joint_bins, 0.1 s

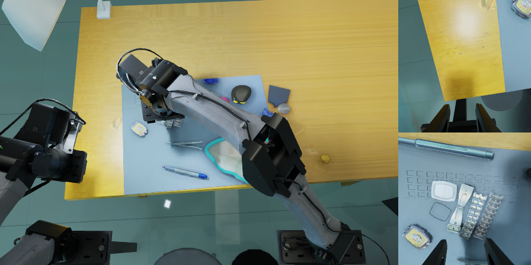R joints 52 139 128 -69 10 42, 337 75 55, 22 2 -97, 15 -99 1, 47. L joints -13 59 47 -67 -1 -6, 177 276 105, 18 -2 -98, -12 -99 0, 33. Camera 2 0 839, 33 -1 -94, 0 -100 1

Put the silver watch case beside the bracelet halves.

130 127 127 133 126 117 133 128 128 128 128 128 128 93
